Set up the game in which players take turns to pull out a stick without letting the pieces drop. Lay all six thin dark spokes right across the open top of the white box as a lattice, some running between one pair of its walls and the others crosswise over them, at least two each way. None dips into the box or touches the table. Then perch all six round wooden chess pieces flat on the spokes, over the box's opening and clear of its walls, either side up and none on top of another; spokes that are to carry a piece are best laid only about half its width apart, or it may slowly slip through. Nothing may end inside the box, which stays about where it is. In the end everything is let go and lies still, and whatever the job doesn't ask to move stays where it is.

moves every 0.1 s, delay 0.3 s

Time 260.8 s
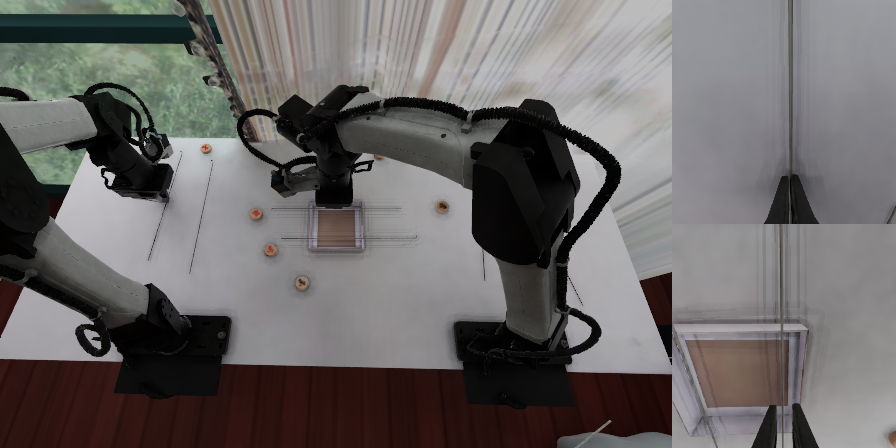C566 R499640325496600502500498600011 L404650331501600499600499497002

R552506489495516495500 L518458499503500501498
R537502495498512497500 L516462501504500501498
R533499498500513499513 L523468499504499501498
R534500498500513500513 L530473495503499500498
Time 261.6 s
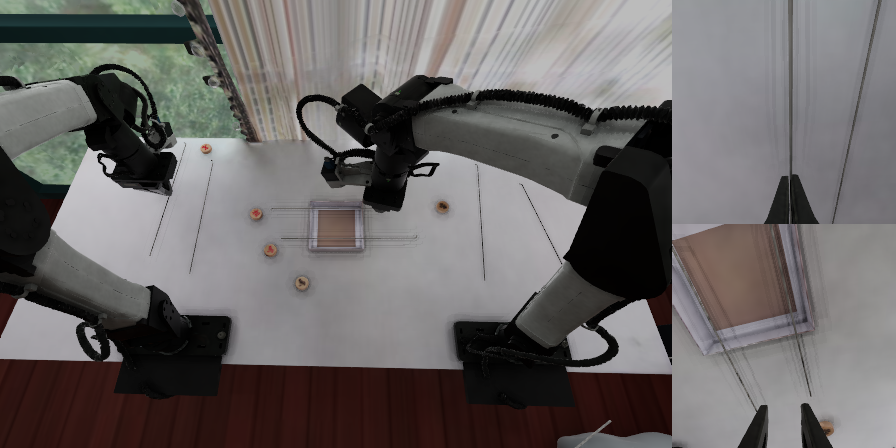C566 R524634320499600500525500597023 L412641331501600499600499497002

R542503497500515499500 L539488486
R533501499500512499500 L531486489
R532501498500511499500 L529486489502497500498
R535502498500512499500 L531487488502496500498
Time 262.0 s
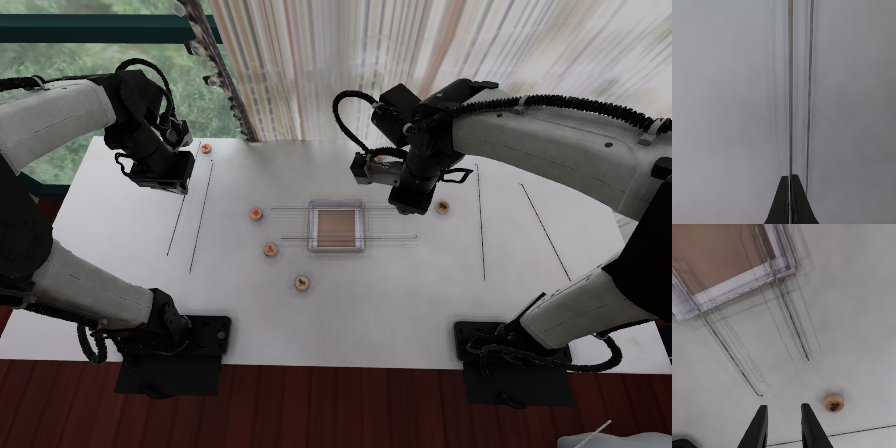C566 R536634319499600501539500592024 L422639330500600499600500497002

R544503495499514499500 L536488487502497500498
R534502497499511499500 L530488488
R533501497499511499500 L527487489502496500498
R535503496499511499500 L529487489502496499498
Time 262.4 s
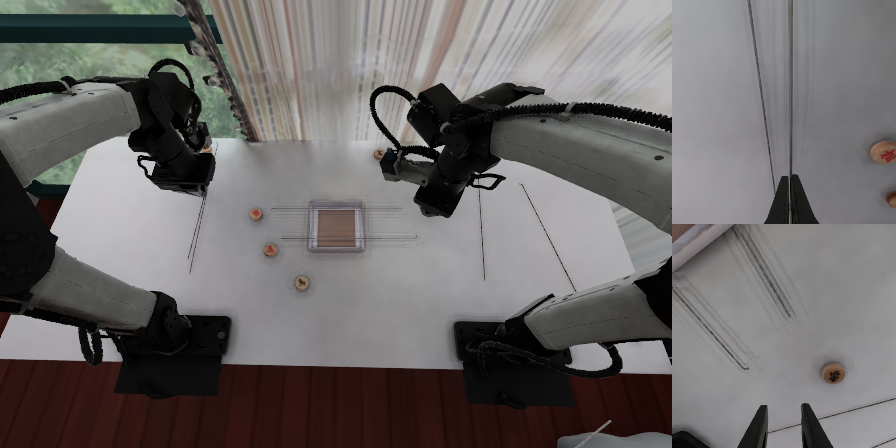C566 R548634318499600501551500586024 L433639328500600499600500497002

R544503493498513499500 L535487489502497499498
R534502495499509499500 L528487490502498499498
R533501495498508499500 L528487491502497499498
R535503493497508499500 L531487492502496499498
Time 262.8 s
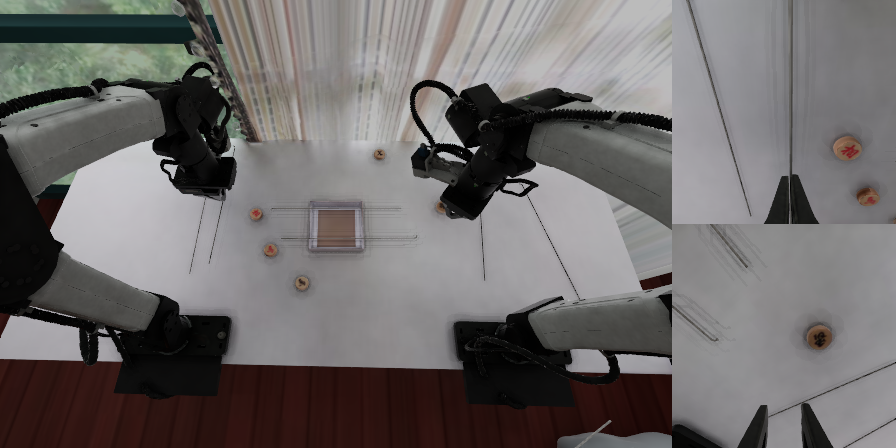C566 R557633317499600502562499579024 L441639326500600499600500498002

R543503491497510499500 L538487492502497499498
R534503491497507499500 L531487495502498499498
R532502491497506499500 L530488497502497499498
R535503490496506499500 L532489496501496500498
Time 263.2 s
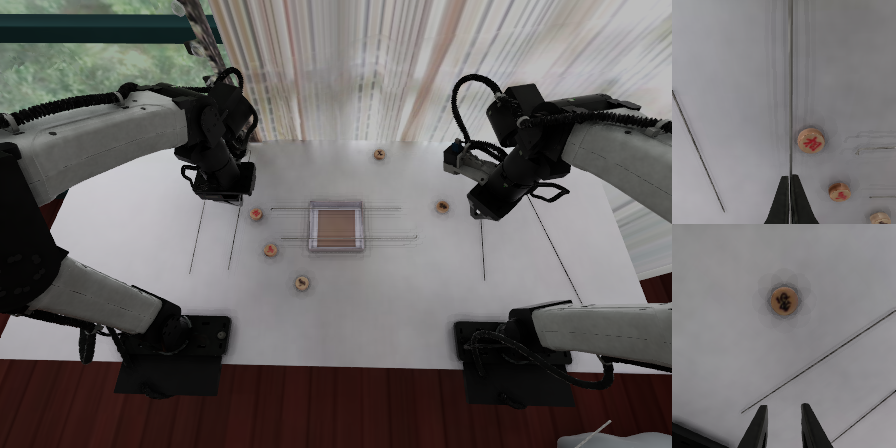C566 R571633316499600503575499566024 L452639323500600499600500498002

R542503488496509499500 L538490494501497500498
R534503489496506500500 L531489496
R532502489496505500500 L529489495501497500498
R534503489496506500500 L531489495501497500498
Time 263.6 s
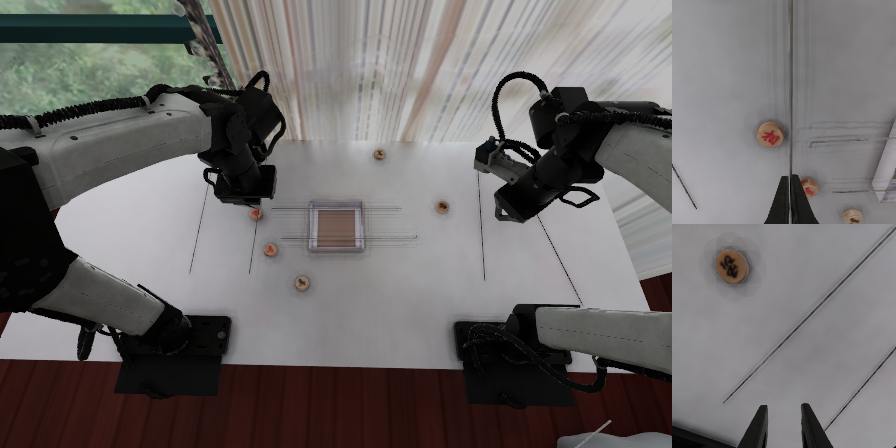C566 R583633315500600504583498555024 L463638321500600500600500499002

R541503488496509500500 L537489494
R531503490496506500500 L529490494
R530508493496505501500 L529490494501497500498
R533514494496507501500 L531491494501497500498
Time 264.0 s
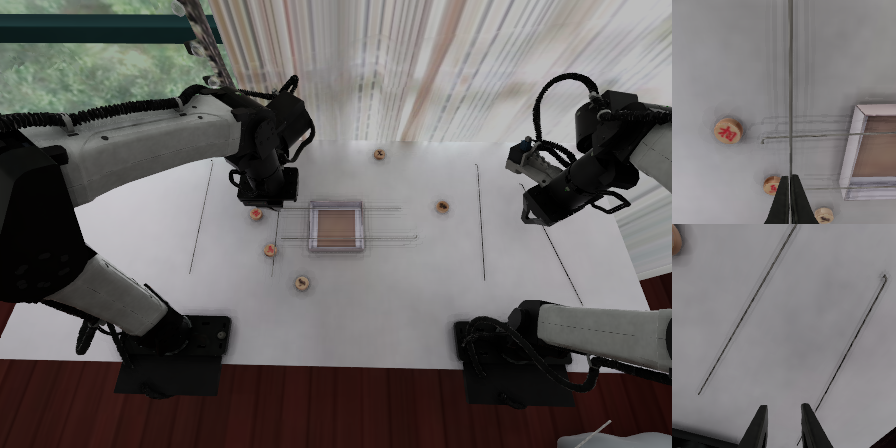C566 R595633313501600504590498543024 L473638320500600500600500499002

R535518495496508501500 L535491493
R530525498497508501500 L535493493
R521529501498506500500 L530494493
R515530501497505501500 L525494495
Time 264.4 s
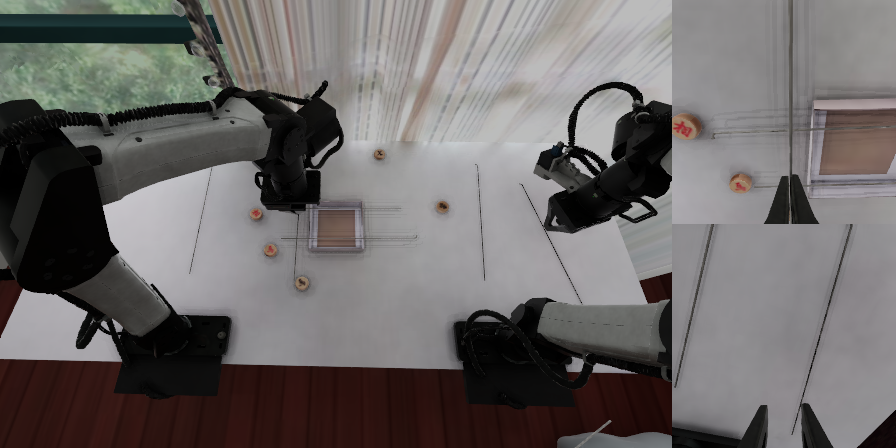C566 R606635310500600502595499531024 L483638319500600500600500500002

R510529500497504501500 L518498495
R508526501498503500500 L513500497
R506524500498503500500 L511500498
R504519499497503501500 L510498500
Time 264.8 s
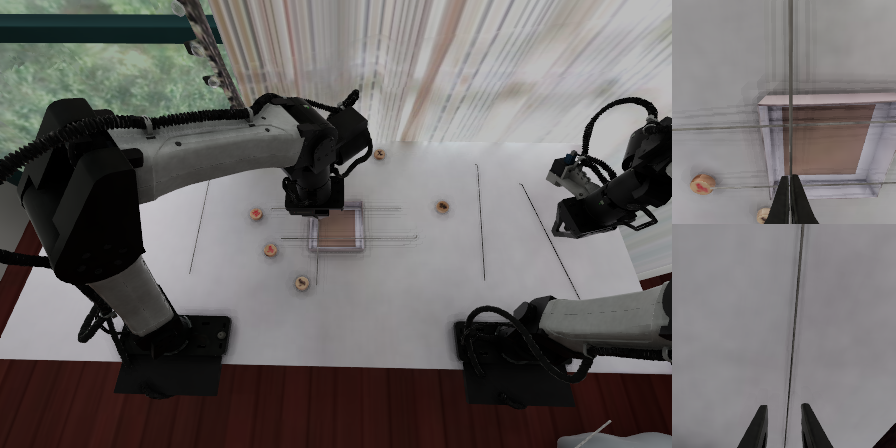C566 R612641310500600501597499523024 L492640317500600500600500501002

R504517499497502501500 L510498501503500498498
R503517498497502501500 L510498503503500497498
R502518497497501501500 L509500503503500498498
R502517497496501501500 L506501501
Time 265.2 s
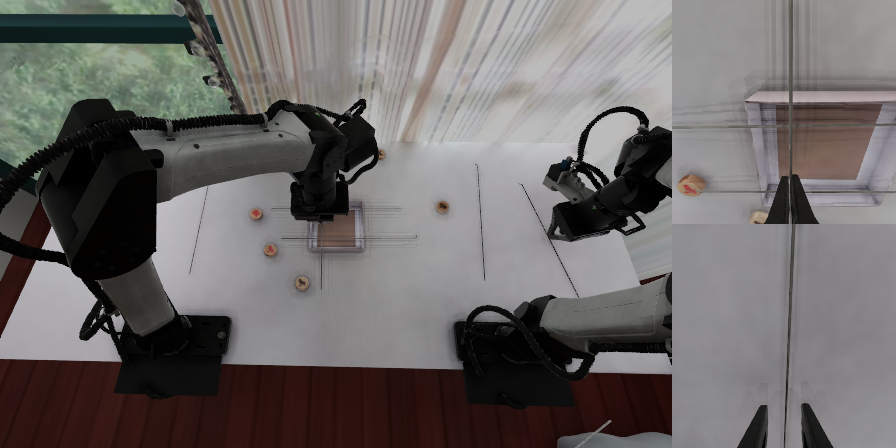C566 R613646310501600502598499521024 L493643315498600498600502502002

R502516497496501501500 L505503500
R502516497496501501500 L504504499
R502515496496501501500 L503503498
R501513496496501501500 L503501498
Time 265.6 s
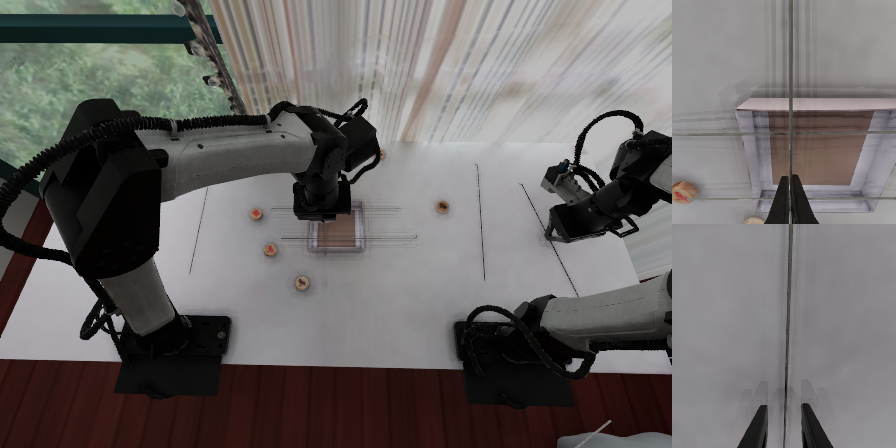C566 R613648310501600503598498521024 L495643317500600500600500503002

R501511496496501501500 L503499498
R501510495496501501500 L503498498
R501509495496500502500 L503498498
R501509495495500502500 L503498498
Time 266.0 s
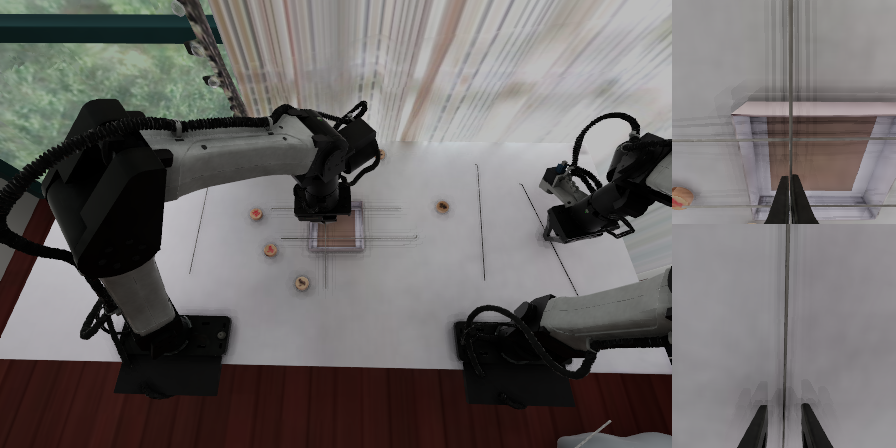C566 R613650311501600503598498521024 L495645317500600500600500503002

R501508495496500501500 L502498498
R501504497 L501498500
R502502498 L500498501
R502502498 L499498502
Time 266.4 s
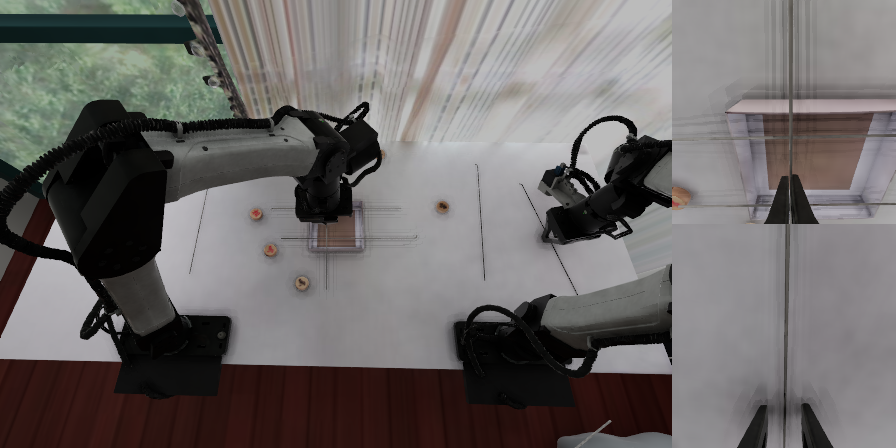C566 R613651310500600501598500520024 L495645316500600500600500502002

R501502498 L500498501
R502502498 L500498501
R502502498 L500498501
R501502498
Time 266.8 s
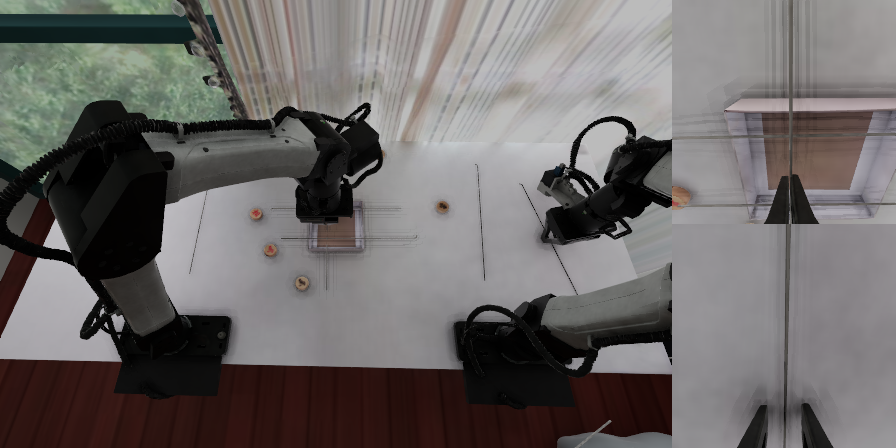C566 R613651310500600501598500520024 L496645316500600501600500502002

R502502498
R502502498
R502502498
R501502498
R502502498
R502502498
R501502498
R502502498
R502502498
R502502498
R502502498
R501502498499500500477 L500499500500500499514
R501502498499500500477 L501500500500500499508
R502502498499500500491 L501500500500500499505
R502502498
R502493498 L501485500
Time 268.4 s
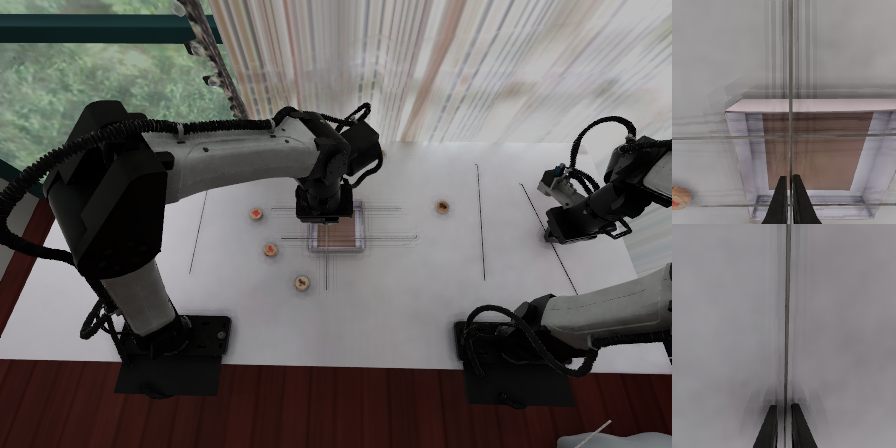C566 R613651310500600501598500520006 L495645316500600501600500502008

R502484498 L501471499
R501475498 L490464501
R500465499 L480461502
R489457501500500499499 L466471501
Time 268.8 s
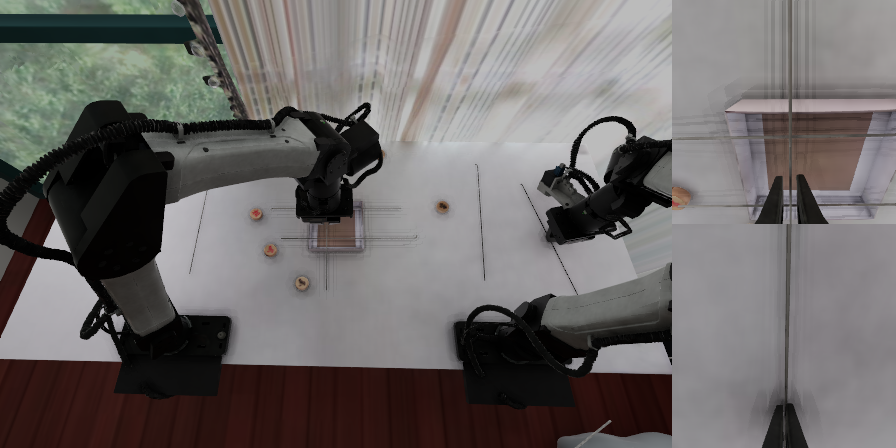C566 R613651310500600501598500520002 L495645316500600501600500502010

R478453500500501499499 L457483502498502502500
R476462497 L463495498497503503500
R467472497498502501499 L466501495496504504514
R462480496498504501499 L470501495497504503514
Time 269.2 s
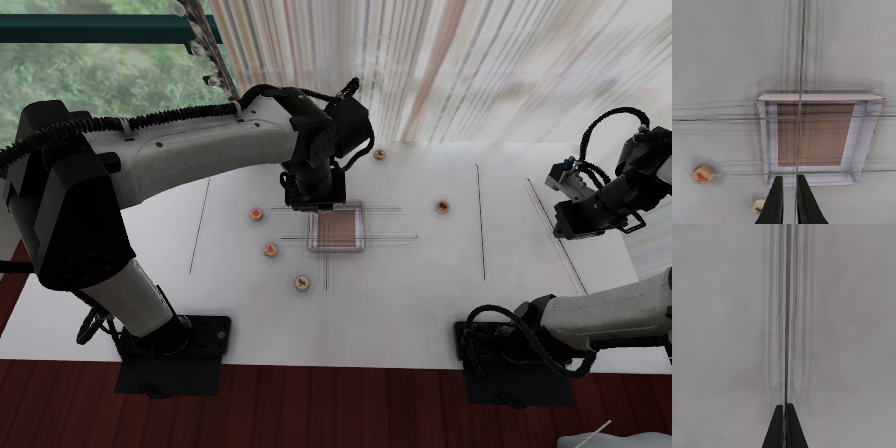C566 R613645311500600501598500519002 L491634318503600504600496504010

R454482498499504501499 L468500497497504502508
R465484497499504500499 L475498498498503502500
R465488494499506500499 L477498499498503501500
R462493492498507501499 L476500497498504502500
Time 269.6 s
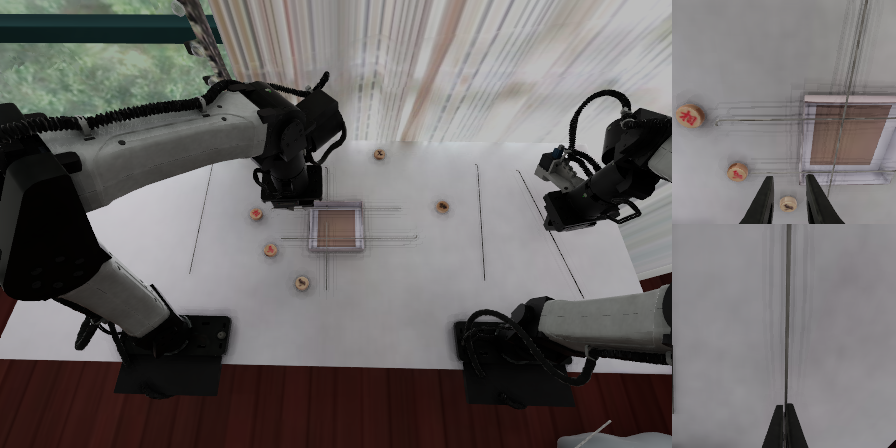C566 R603639312500600501598500520002 L481634319501600503600499504023

R455493493498506501499 L469501497497503502500
R464493492498505501499 L475500498498503501500
R466494492498507500499 L476499498498503501500
R463494493499507500499 L476500498498504501500
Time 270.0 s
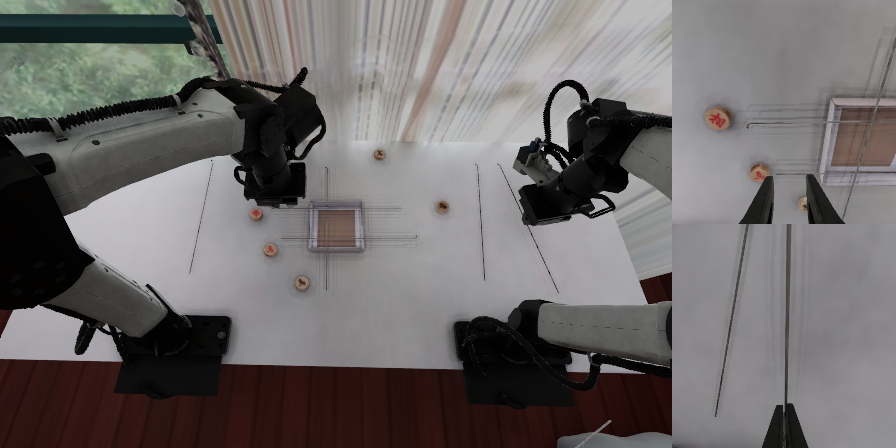C566 R592637314500600502598499519002 L474633320501600502600499504023

R456494493499506500499 L471500498498504501500
R466494493499506500499 L477500498498504501500
R468494494499507500499 L477499498498504500500
R466494496499508500499 L476500498498504500500
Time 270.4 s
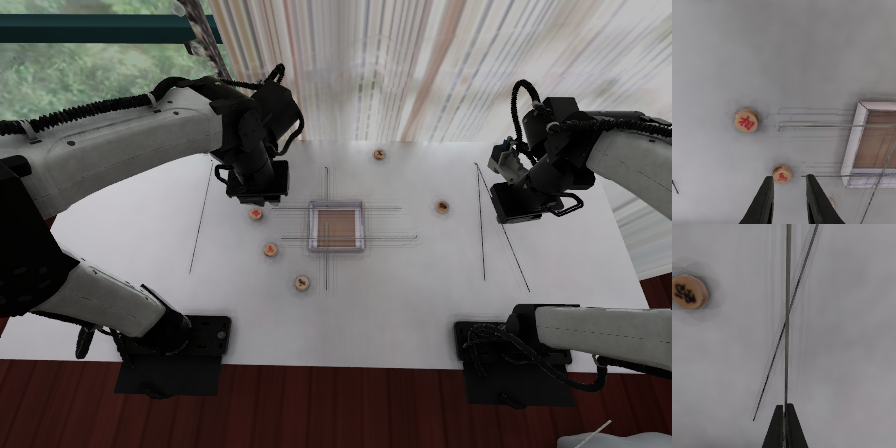C566 R579637314500600501598500518002 L467633321501600502600499504023

R458494498499507500499 L471501498498503501500
R466493501500505500499 L478500497498504500500
R466491505501507501499 L480500497498504500500
R463490506502507501499 L477500497498504500500
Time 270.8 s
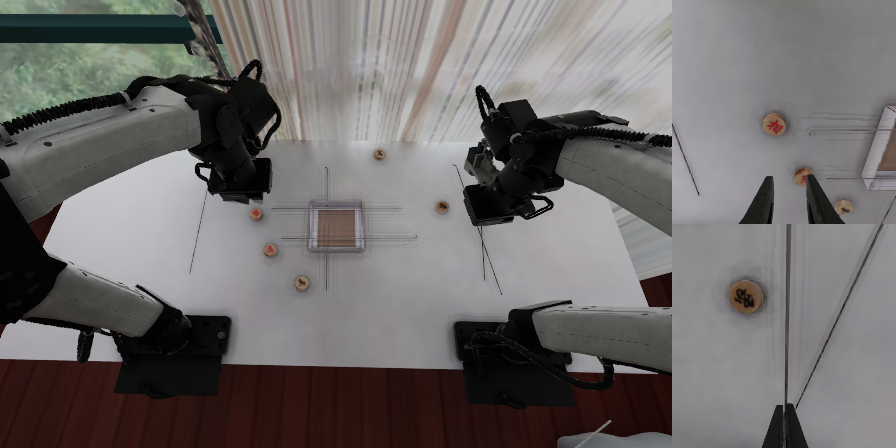C566 R567637312500600501599500515002 L459633322500600502600500504023

R455491507501506501499 L473501497498504500500
R463491505501505501499 L479500497498504500500
R464491506502506501499 L480500497498505500500
R461491506502506501499 L478501497497505500500
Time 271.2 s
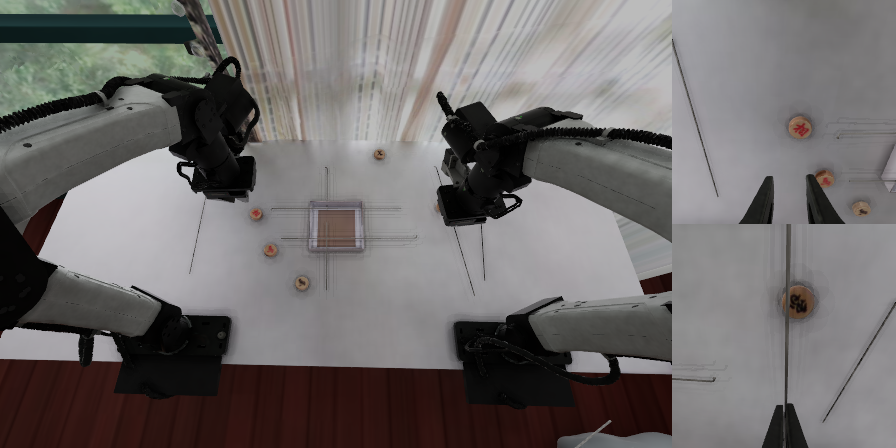C566 R558638312500600500599500513002 L453633323500600502600500504023

R454491507502505501499 L473501497497504500500
R462492505502504501499 L479501496497504500500
R464492505502505501499 L480502495497504500500
R461491505502506501499 L479503495497505500500
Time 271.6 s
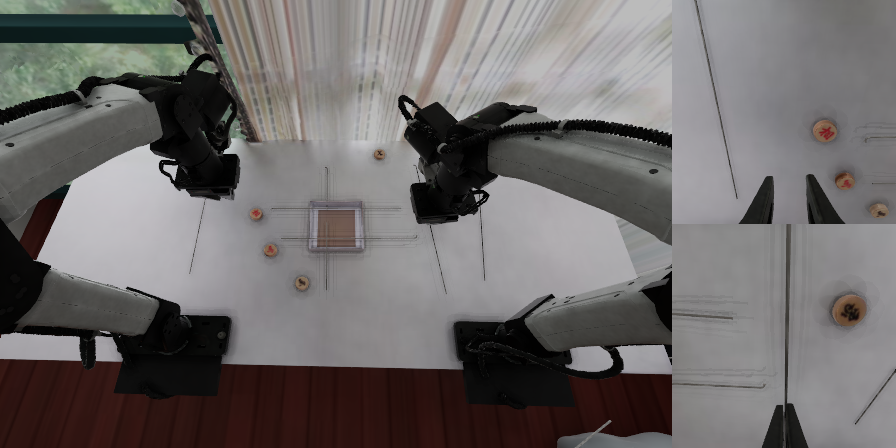C566 R544637313501600499599499510002 L444633324500600503600500504023

R453491507502505501499 L474504496497504500500
R463492503501503501499 L480503496498504499500
R465493502501504500499 L482508497498504499500
R464493501500505500499 L482514498499505499500
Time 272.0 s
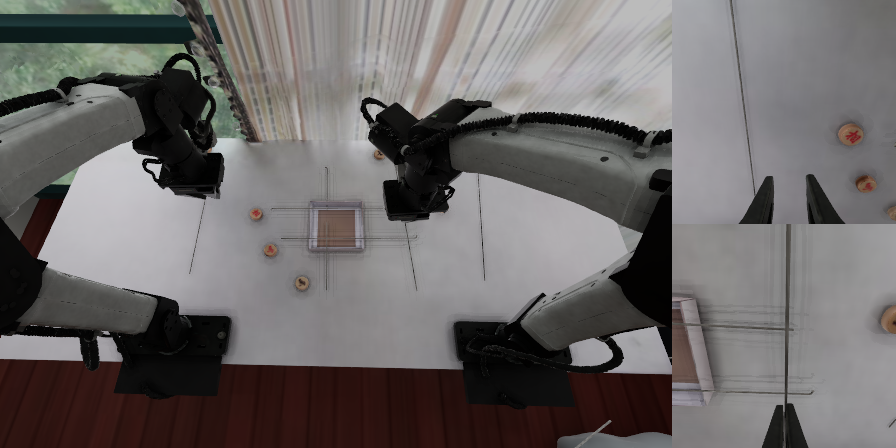C566 R532637315500600500600500508002 L437633325500600502600500504023

R460493502500504500499 L480517500499504499500
R461496499500503499499 L484523502500504499500
R468498497499503498499 L489526504501504499500
R475498497499503498499 L493528504500504499500
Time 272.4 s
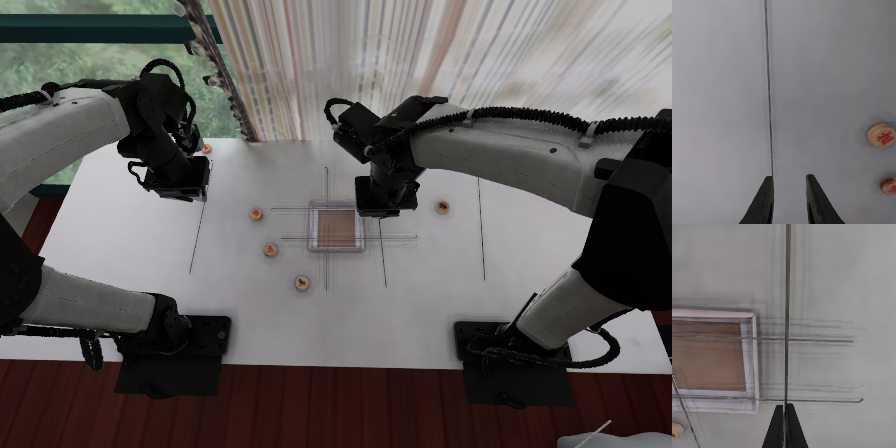C566 R520638316498600502600502505002 L430636324499600500600501504023

R482501497499503498499 L495527504499504499500
R488503496499502498499 L497525504499503499500
R490504496 L499523503499503499500
R491502497 L500518502
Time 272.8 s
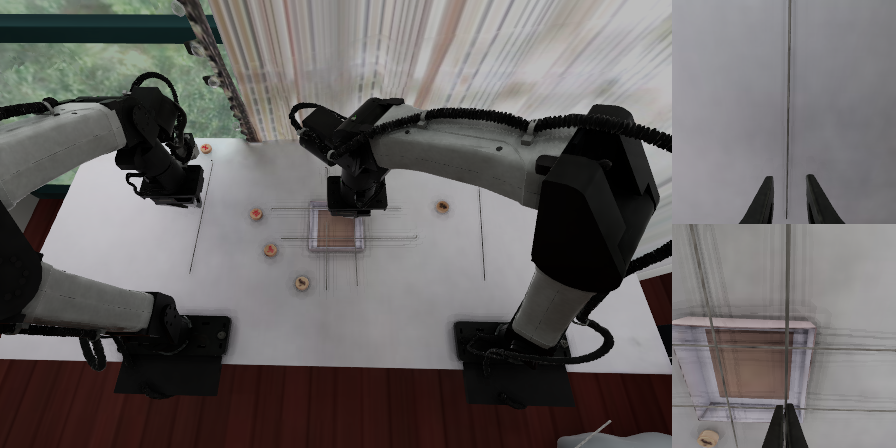C566 R509639317498600502600502504002 L426641323499600501600501503023

R492501499 L500517502
R493500500 L500516501
R493502501 L500517499
R493502501 L500516498497501499500
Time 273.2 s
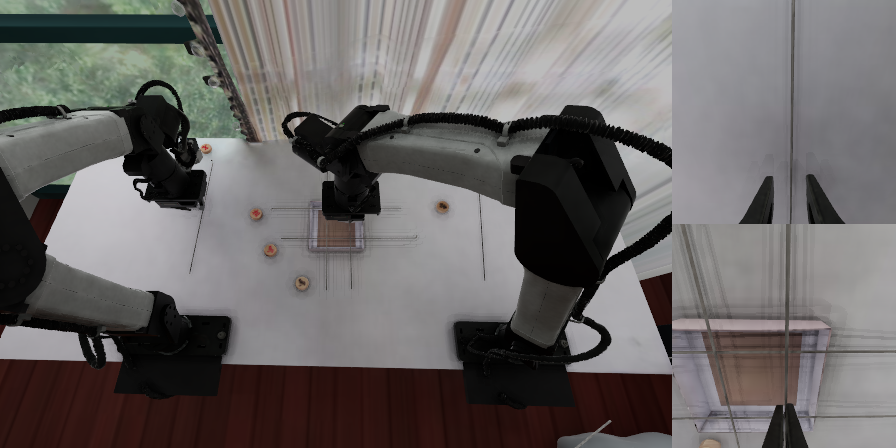C566 R507642316500600500600500502002 L425646324499600502600501501023

R494505500 L500516498
R495507499 L500516498
R496506498 L500514497497501499500
R497505497 L500512498
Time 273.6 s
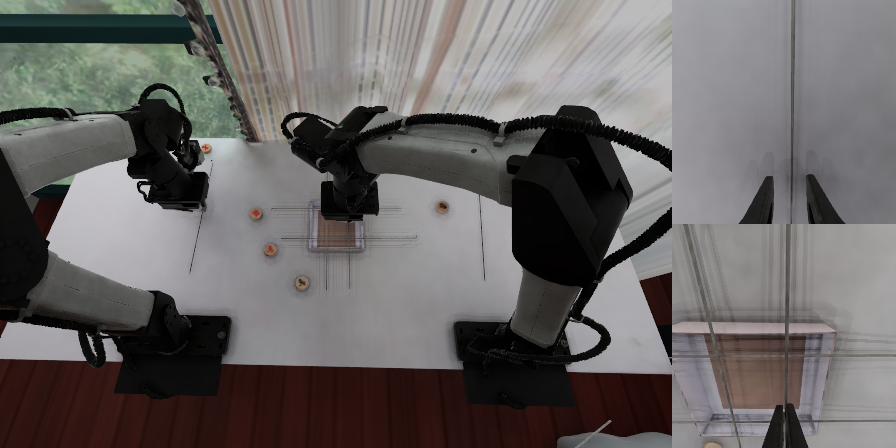C566 R506643316499600501600501502002 L425648325499600502600501501023

R498503497 L500510498
R498502497 L500510497497501499500
R498502496 L500509497497501499500
R498502496 L500509496497501499500
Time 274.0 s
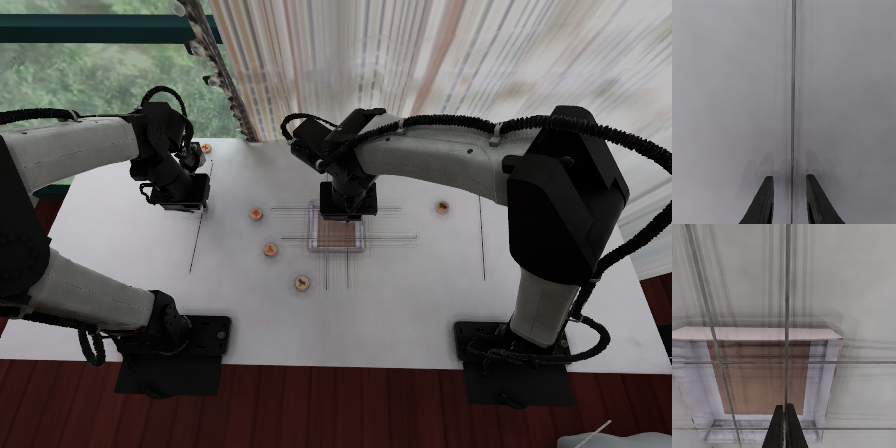C566 R506644317499600501600501502002 L425649325499600502600501501023

R499502497 L500508496497501499500
R500501498 L500505498
L501502499
L501502499
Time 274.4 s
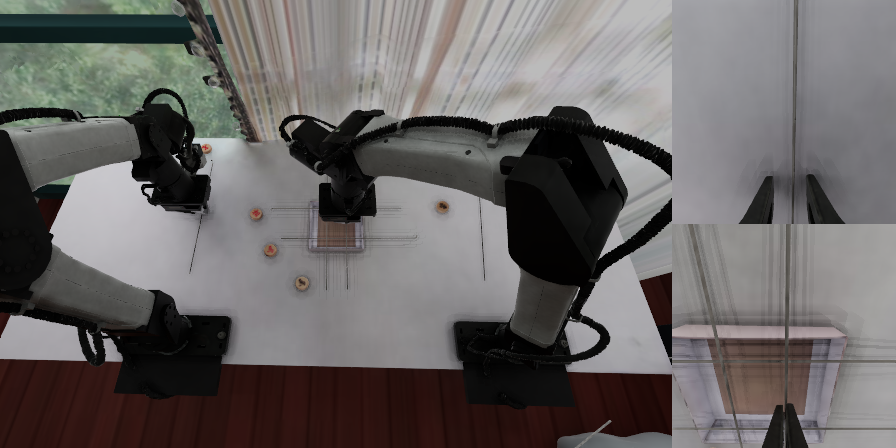C566 R505644316499600501600501502002 L425651325499600502600501501023

L501502499
R501501500 L501502499500500499476
R501503500 L500502499500500499476
R501503500500500499514 L500502499499500500492
